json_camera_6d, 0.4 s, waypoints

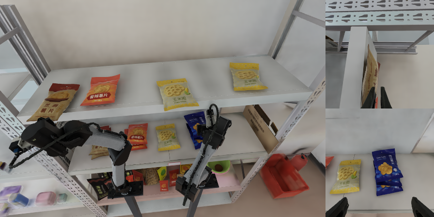R 250 101 966, -5 -20 98, 100 -9 4, 93. L -477 49 659, -68 -45 58, -8 -74 -67, 10. Camera 1068, -3 -72 -69
{"right": {"position": [0.250, 0.101, 0.966], "rotation": [-0.079, -0.976, -0.202, 0.996, -0.088, 0.036], "gripper": 0.093}, "left": {"position": [-0.477, 0.049, 0.659], "rotation": [-0.727, 0.500, -0.470, -0.075, -0.739, -0.669], "gripper": 0.010}}

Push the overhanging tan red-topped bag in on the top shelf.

{"right": {"position": [0.250, 0.101, 0.966], "rotation": [-0.079, -0.976, -0.202, 0.995, -0.088, 0.036], "gripper": 0.093}, "left": {"position": [-0.491, 0.080, 0.678], "rotation": [-0.742, 0.488, -0.459, -0.089, -0.751, -0.654], "gripper": 0.010}}
